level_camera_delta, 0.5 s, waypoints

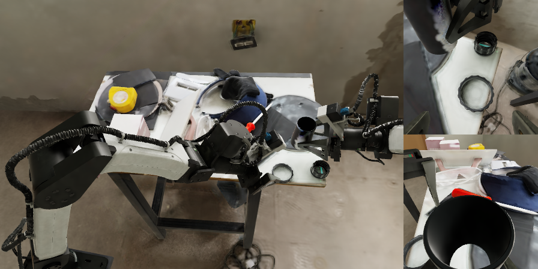R 213 633 423, -91 27 30, 31 -1 95, 49. L 115 651 351, 79 58 20, 26 -1 -97, 85. Camera 710, -7 82 57, 100 9 0

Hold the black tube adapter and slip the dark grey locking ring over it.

R500500500499500500490 L513493501503502495499
